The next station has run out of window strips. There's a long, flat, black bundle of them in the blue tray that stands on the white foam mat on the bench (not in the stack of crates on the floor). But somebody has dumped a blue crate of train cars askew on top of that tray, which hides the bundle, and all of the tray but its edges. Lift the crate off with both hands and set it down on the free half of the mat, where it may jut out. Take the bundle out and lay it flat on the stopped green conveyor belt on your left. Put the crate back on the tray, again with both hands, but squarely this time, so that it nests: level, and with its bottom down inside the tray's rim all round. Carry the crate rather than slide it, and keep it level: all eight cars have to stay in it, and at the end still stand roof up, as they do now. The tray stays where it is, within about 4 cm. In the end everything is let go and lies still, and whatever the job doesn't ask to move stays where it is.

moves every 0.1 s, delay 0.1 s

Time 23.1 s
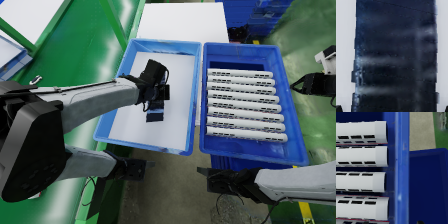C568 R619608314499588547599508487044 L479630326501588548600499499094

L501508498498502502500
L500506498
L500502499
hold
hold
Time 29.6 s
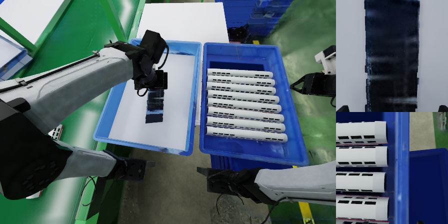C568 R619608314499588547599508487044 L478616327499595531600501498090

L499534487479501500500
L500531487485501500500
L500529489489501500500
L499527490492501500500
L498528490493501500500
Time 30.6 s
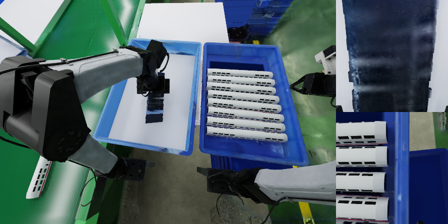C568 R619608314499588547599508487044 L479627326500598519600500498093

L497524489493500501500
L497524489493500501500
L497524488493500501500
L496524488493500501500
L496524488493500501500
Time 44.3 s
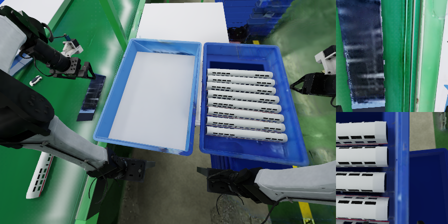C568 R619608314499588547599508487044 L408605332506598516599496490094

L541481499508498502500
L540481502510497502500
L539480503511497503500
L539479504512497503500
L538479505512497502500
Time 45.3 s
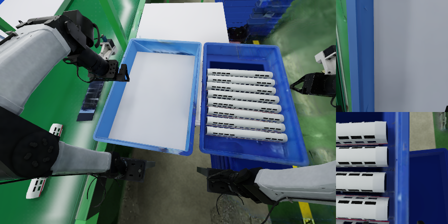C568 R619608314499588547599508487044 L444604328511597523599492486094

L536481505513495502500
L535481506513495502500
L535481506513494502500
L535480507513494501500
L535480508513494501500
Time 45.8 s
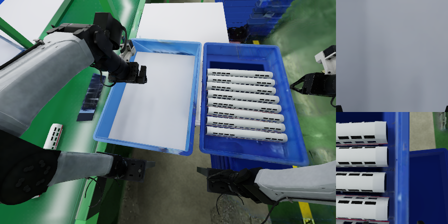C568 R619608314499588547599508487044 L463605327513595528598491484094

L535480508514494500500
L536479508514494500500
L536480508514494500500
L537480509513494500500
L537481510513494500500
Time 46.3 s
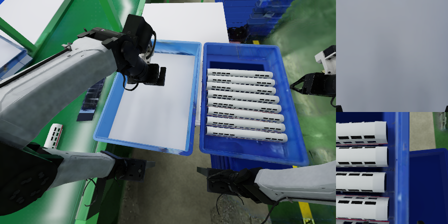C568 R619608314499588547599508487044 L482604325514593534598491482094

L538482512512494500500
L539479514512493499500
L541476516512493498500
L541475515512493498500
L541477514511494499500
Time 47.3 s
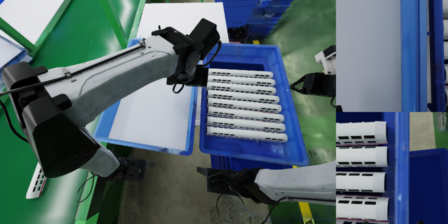C568 R619608314499588547599508487044 L517604324515591539598491482094

L534485506507494501500
L523485506507495501500
L517486506507495501500
L514486507507495500500
L515487508508496500500
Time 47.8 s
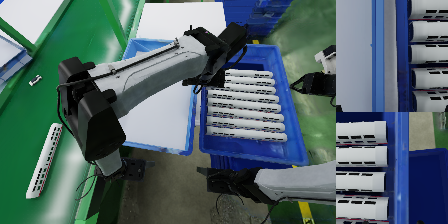C568 R619608314499588547599508487044 L529606323514591539598492484094

L514487507507496500500
L510485507507496500500
L507485508508496500500
L504486508508497500500
L504489508508497500500
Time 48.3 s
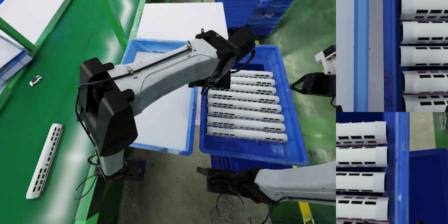C568 R619608314499588547599508487044 L534608323513591539599493485094

L505491508508497500500
L506493509508497500500
L506492508508498500500
L504490508507498500500
L502488508507497499500
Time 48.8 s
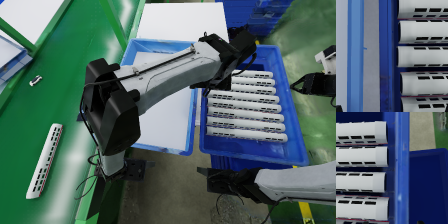C568 R619608314499588547599508487044 L535610323513591539599493485094

L502487508507497499500
L501487508507497500500
L501487508507498500500
L501488507507498500500
L502489506505499499500
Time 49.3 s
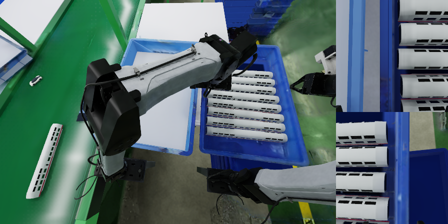C568 R619608314499588547599508487044 L535610324512590541599494486094

L502490505504499499500
L502491503502499498500
L502492502
L501495500
L500497500
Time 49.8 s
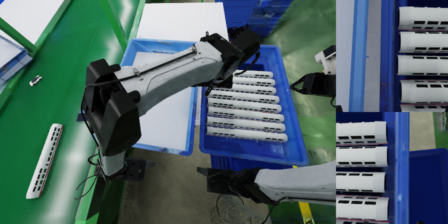C568 R619608314499588547599508487044 L536608325511589545599494487094

L500497500
L500497500
L500497499
L500498499
hold
hold
L500498499
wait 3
R500502500 L500501500500501500460
R500504500 L499503500500500500460
R500511500 L499511500500500500460
R500517500 L499518500500500500479
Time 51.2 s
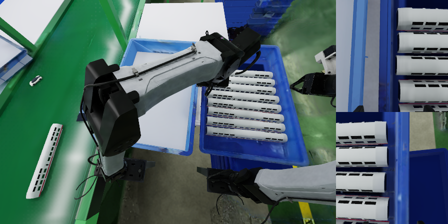C568 R619608314499588548599508487044 L536607325512588545599493487045

R500525499 L498526500500500501489
R500527500 L499528500
R501524501 L500525501
R502522502 L500523501
R503520502 L500521501
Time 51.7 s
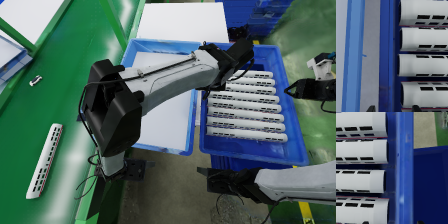C568 R618615313499588547599508487044 L536614325512588545599493487034

R502518502 L499521501
R501518501 L499520501
R501515501 L499520500
R500516500 L498522499
R500516500 L497523499
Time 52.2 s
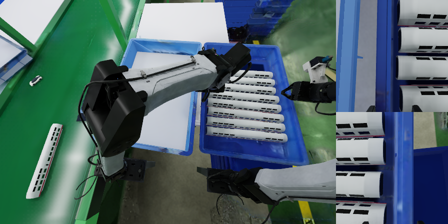C568 R618619314500588548599507487044 L536616325514587546599491487034

R499516499 L497524499498500503500
R500514500 L497521499498500503500
R500511500 L497519499498500503500
R500510499 L496520498498500503500
R499509499 L496520498498500504500
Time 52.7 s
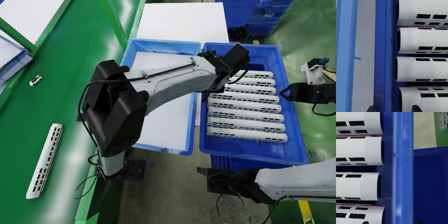C568 R619621314500588548599507487044 L537617326515587547599490487034

R499509499 L496519497498500504500
R498509498 L497516498498500503500
R498508498 L497515499498500503500
R499505499 L498512499
L499506500
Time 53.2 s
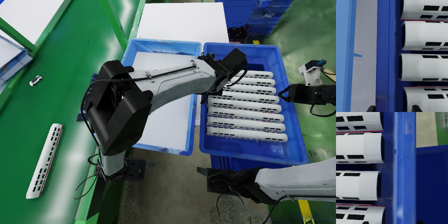C568 R618623314499588547599508487044 L536622325512588545599493487034

hold
hold
hold
R500500500500500501460 L500499500500501500465
R500500500500500501460 L500499500500501500465
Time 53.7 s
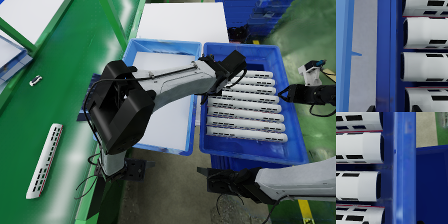C568 R618623314499588547599508487023 L536622325512588545599493487013

R500500500500500500477 L500499500500500500487
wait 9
R499493500 L500493499
R500488500 L500488498
R500476500 L500475498
R500464500 L501463499
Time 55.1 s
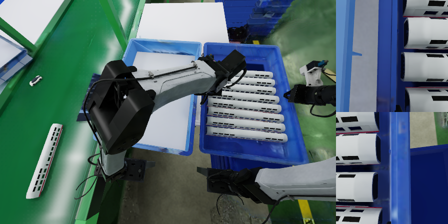C568 R619623313499588547598509485003 L535622325512589544599493488003

R501451502 L502450500
R502442504503498498498 L502443502503501499497
R502435507505498497498 L503437506506501498497
R502431508506498496498 L503435507507501498497
R501430507507498496498 L502434507507501498497
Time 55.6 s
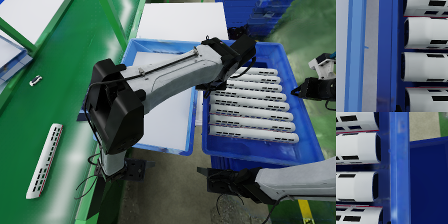C568 R619611312496591542598512484003 L535609323510591540599494488003

R500431506507498496498 L501434506507501498498
R490436506507499495498 L491440507507501498498
R481441507507499495498 L482445508507501498498
R469452508507499495498 L470456509506501499498
R460454510508499495498 L462458508507502498498
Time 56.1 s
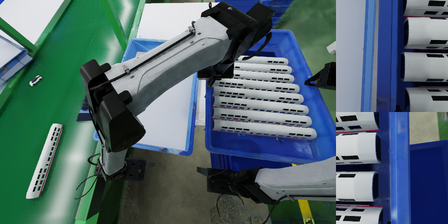C568 R616599313495592540598512484003 L532596324509592538599495489003

R455455510509499494498 L457461509509502497498
R453461509510499494498 L456467509509503497498
R456468509510500494498 L460473510509503497498
R460472510510500494498 L463477513509504497498
R462472512511500494498 L465478515510503496498
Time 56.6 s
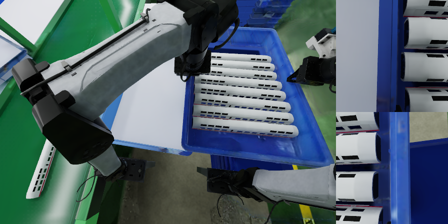C568 R598595314494592538598513485003 L514592324508593536599495490003

R462470514512500493498 L465477516511503496498
R462469515513500493498 L465475517512503496498
R461469515513500493498 L465474518513504496498
R462469515513500494498 L465475518513504496498
R463470515513500494498 L466475518513504496498
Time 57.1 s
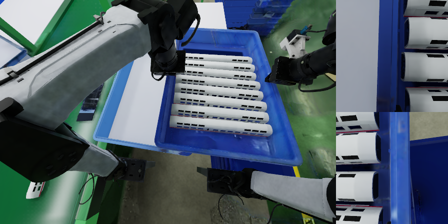C568 R580595315495593537598512484003 L497593326509593535599495489003

R463472515513501494498 L466475519513504496498
R462473515513501494498 L466475519513504497498
R462473515513501494498 L466475519513504497498
R462472516514501494498 L466475520513504496498
R463472516514501494498 L466475521514504496498
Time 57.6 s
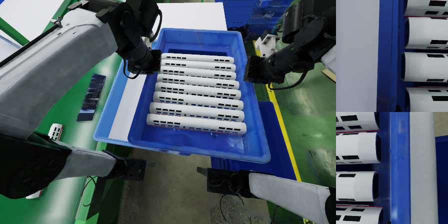C568 R561595317496593536598511484003 L477594328509594533599494489003

R464473516514501495498 L467474521514503496498
R464473516514501495498 L467474520514503496497
R464474517514500495498 L467473520514503497498
R462474518514500495498 L467474520514503497497
R461475521514500495498 L466474520514503497497
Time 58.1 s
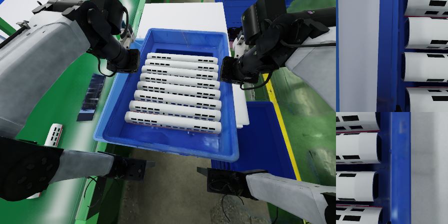C568 R544595317498593537598510482003 L461594331511594533599493486003

R460476522513499496498 L464475519514502497497
R460478522513499496498 L464476519514501497497
R475479520512499496498 L479476517514502497498
R478481518511500496498 L483478517513502498498
R481482517511500496498 L484480518513502498498
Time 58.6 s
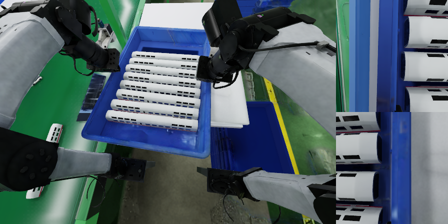C568 R529595320497592539598510483003 L446594333511593534599493487003

R481483516510501496498 L483481518513502498498
R483486516510501496498 L487485519513503498498
R487488516510501496498 L491487519513503498498
R492489515510501496498 L494487520513502498498
R495487516511501496498 L497486521513503498498
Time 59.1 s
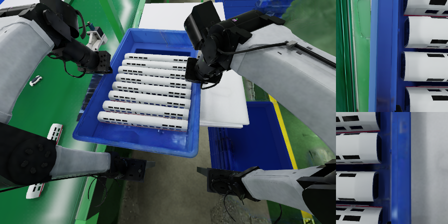C568 R522597320497592539598509484003 L438596332511594534599493488003

R497486517511501496498 L499483522514503498498
R499487517511501496498 L501484521514502498498
R500490516511501497498 L502486520513502498498
R501492515511501497498 L503487520513502499498
R500493515511501497498 L503487520513502499498
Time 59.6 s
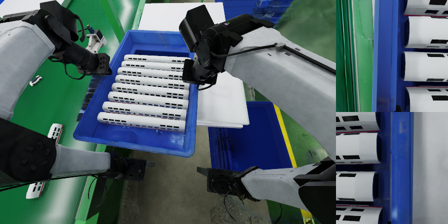C568 R520598321498592539598509484003 L437598333512593534599492487003

R501490515510501497498 L503485519513502499498
R501487515510501497498 L503482518513502499498
R501485515510501497498 L503480519513502499498
R500485515510501498498 L503479519513502499498
R500485515510501498498 L502479519513502499498
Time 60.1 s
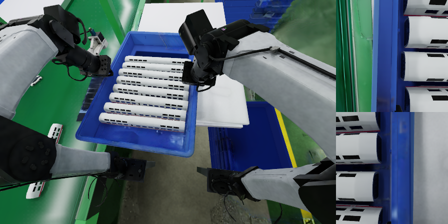C568 R520600321499592539598508484003 L437600333513593534599491487003

R500485515510501498498 L502479519513502499498
R501486514510501498498 L503479517512502499498
R501487511508501498498 L503481514511502500498
R501489507506500498498 L503483510509502500498
R501491504504500499498 L502485506506501500498
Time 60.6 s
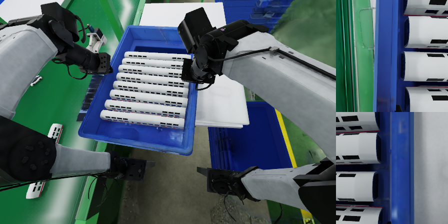C568 R520599324500589545598508483003 L437599336514591540599491486003

R501493501 L502487503505501500498
R501494500 L502489502503501500498
R501495499 L502491502503501500498
R501497499 L502493502
L502496501
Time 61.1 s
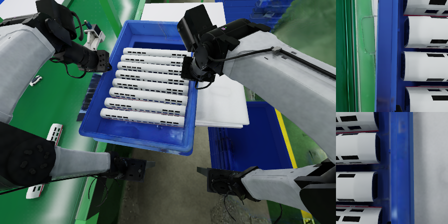C568 R520596325501588548598508483003 L437596337513589543599492486003

L502497501
R500501498 L502498501
R500502498 L502499501
R500502498 L502499501
R500502498
R500502498
R500502498
R500502498
R500502498
R500502498
R500503498 L501501500
R501504499501499500498 L501503500502501500498
R501508498 L501507500503501500498
R501512498502500499498 L502511500504501500498
R501517498 L501517500503501499498
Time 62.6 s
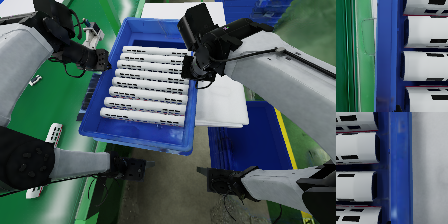C568 R521596325501587550598508483003 L437595337513588545599493485003

R500519499501499499498 L500520501
R499519499 L500520501
R499517498 L499518499
R498513495 L499515496
R498509492 L498511493
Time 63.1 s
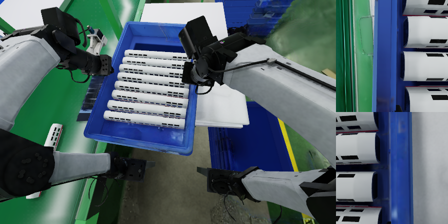C568 R521601324501587550598508483003 L438600336514588546599493485003

R497507490 L498509492
R497507490 L497508492
R496509493499500499498 L497510495500500500498
R496511496 L497513497499500500498
R497514497496500500498 L497517499497500500498
